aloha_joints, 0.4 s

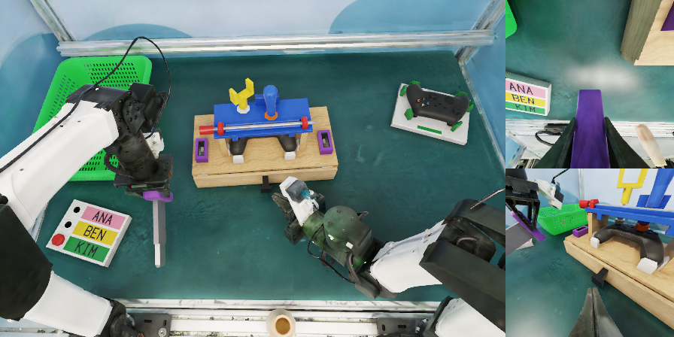R joints 50 101 17 68 4 2, 261 -15 79, 67 69 -27, 71 -70 0, 0. L joints -13 97 76 -77 3 -16, 259 239 111, -15 -2 -99, 8 -100 1, 36. Camera 2 6 708, 47 5 -88, 2 -100 -5
[-0.221, 1.693, 1.320, -1.342, 0.055, -0.287, 0.40, 0.868, 1.761, 0.303, 1.188, 0.066, 0.027, 0.00]

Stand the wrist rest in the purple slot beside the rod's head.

[-0.334, 1.548, 1.373, -1.258, -0.102, -0.342, 0.34, 0.868, 1.761, 0.303, 1.188, 0.066, 0.027, 0.00]
